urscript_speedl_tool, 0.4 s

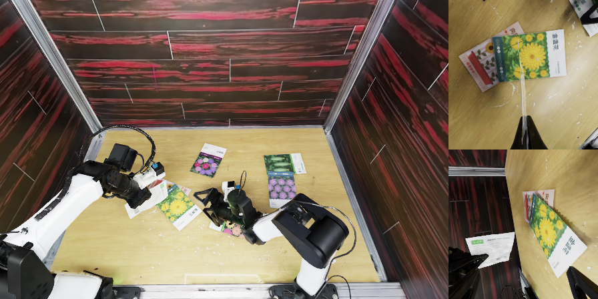R -88 783 396, -83 32 45, 27 95 -17, 95. L -267 723 390, 23 94 23, 65 3 -76, 4. Camera 883, -1 77 63, 100 1 0

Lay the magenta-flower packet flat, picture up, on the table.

speedl(in_tool([0.000, -0.001, 0.000, 0.00, 0.00, 0.00]), a=5) # right
rq_move(0) # right
speedl(in_tool([-0.038, -0.005, -0.019, 0.32, -0.46, -0.29]), a=5) # left
rq_move(255) # left
